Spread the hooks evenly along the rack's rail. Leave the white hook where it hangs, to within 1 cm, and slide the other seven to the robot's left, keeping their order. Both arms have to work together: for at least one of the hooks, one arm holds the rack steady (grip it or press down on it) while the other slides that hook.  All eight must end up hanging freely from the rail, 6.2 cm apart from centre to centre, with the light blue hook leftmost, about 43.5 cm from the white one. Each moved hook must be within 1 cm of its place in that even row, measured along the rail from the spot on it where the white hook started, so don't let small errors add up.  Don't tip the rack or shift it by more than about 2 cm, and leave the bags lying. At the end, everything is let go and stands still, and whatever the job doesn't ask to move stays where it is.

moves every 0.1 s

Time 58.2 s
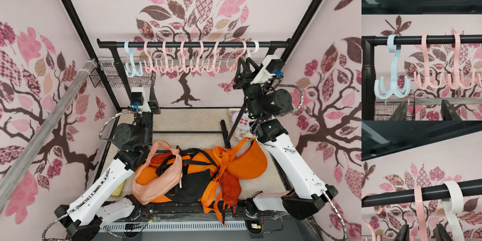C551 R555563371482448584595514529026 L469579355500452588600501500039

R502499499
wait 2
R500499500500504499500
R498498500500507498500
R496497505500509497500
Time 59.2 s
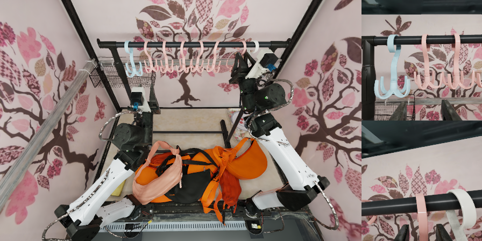C551 R553560376487447584597512522026 L469579355500452588600501500039

R498499513499502498500
R501501507499502498493
R501502504499502498493
R499503503
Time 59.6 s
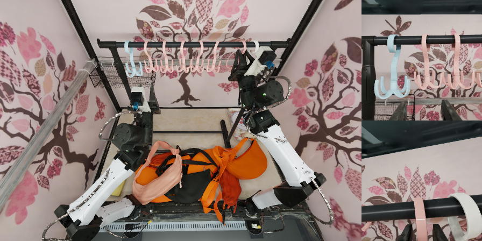C551 R553559378488447584597512521020 L469579355500452588600501500039

R499503503
R499503503
R499503503
R499503503498501498487
R499503503499501498487
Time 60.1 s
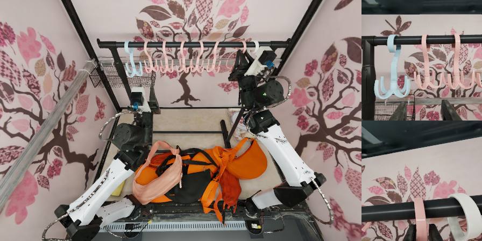C551 R553559378488447584597512521011 L469579355500452588600501500039

R499504503499501498495
R498504503
R498504503
R499504503
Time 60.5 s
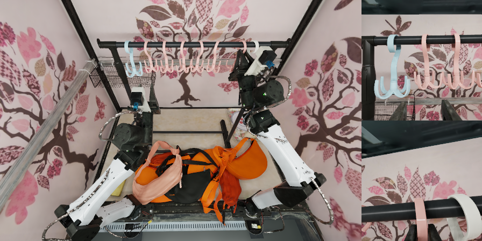C551 R553559378489447584597511520010 L469579355500452588600501500039

R496503503
R494502502498501497500
R488502501499501495500
R484502500499501493500
R483503499498501493500
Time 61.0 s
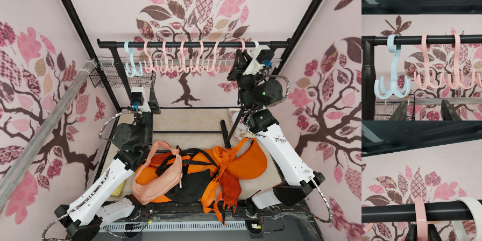C551 R551558378487447584598508520010 L469579355500452588600501500039

R485504500498501494500
R491504500498501495500
R494504501498501497500
R495504501
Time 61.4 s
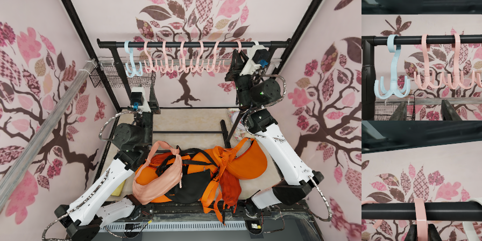C551 R549559378485448584598504520010 L469579355500452588600501500039

R496503501
R496503501
R496503501
R496504501499500499530
R496504501499500499530
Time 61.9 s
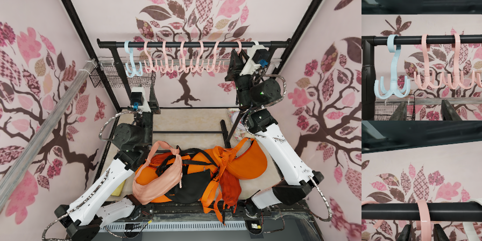C551 R549559378485448584598504520030 L469579355500452588600501500039

R496504501499500499518
R496504501
R496504501
R497504501
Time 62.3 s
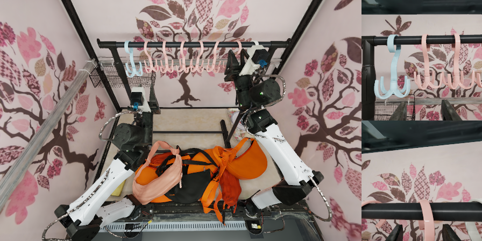C551 R548559378485448584598504520039 L469579355500452588600501500039

R502503492
R506502482
R509504468
R514501454
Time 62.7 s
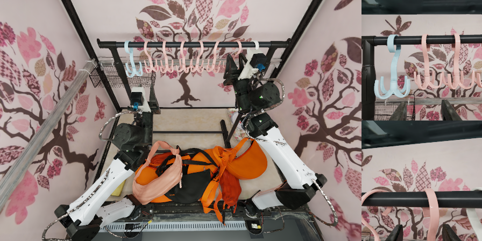C551 R547562376483450585598502521039 L469579355500452588600501500039

R517498450
R515496462
R508506476
R499516488
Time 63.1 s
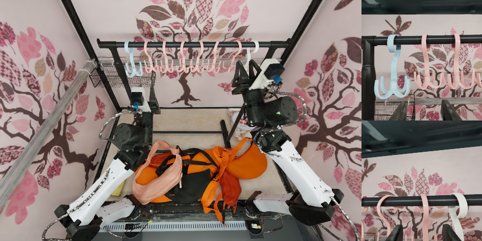C551 R551560361484447584598504521039 L469579355500452588600501500039

R494523494
R496517493
R502509489
R506502486503502503500
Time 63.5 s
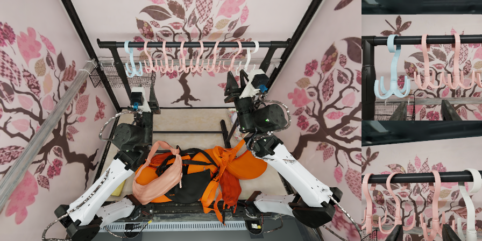C551 R546569361483452586598501520039 L469579355500452588600501500039

R509497487503502503500
R508497489503501503505
R506500490502501502505
R503504491
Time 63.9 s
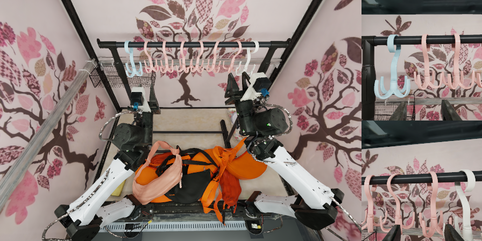C551 R547570359484450585598502520044 L469579355500452588600501500040

R502505491
R504502493
R505499493
R506497494
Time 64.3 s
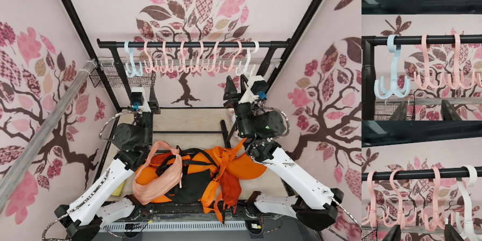C551 R546571358484450585598502519044 L469579355500452588600501500040

R506497494
R506498495
R505498495
R505498495
R505498495
R505498495
R505498495
R505498495
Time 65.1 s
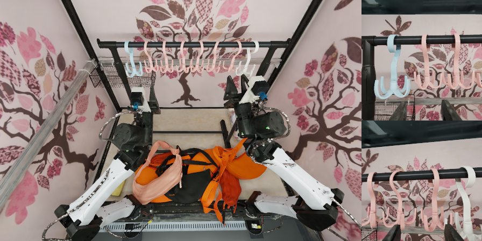C551 R547571358485450585598502519044 L469579355500452588600501500040

R504498496
R503498497
hold
hold
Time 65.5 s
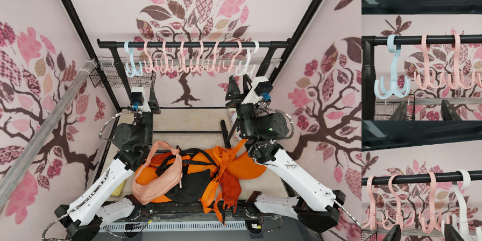C551 R548570356485449584598503519044 L469579355500452588600501500040

R499502501
R499502501
R499502501
hold
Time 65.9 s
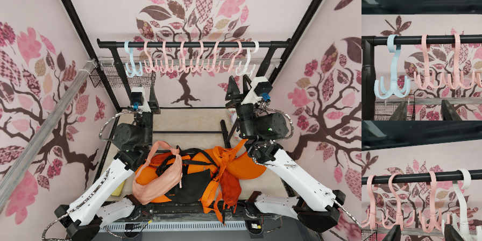C551 R548570356485449585598503519044 L469579355500452588600501500040

hold
hold
hold
hold
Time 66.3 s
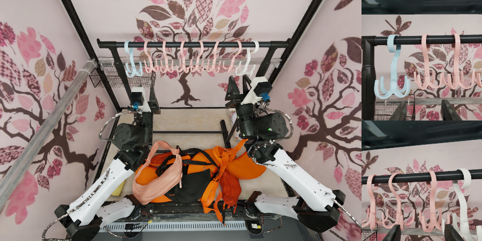C551 R548571357485449585598503519044 L469579355501452588600501500040

hold
hold
hold
hold
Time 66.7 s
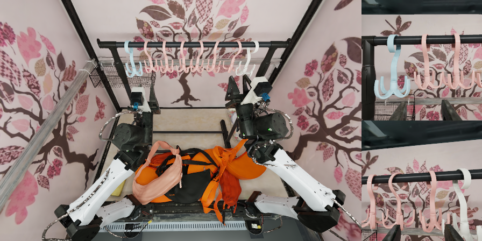C551 R548571357485449585598503519044 L469579355501452588600501500040

done
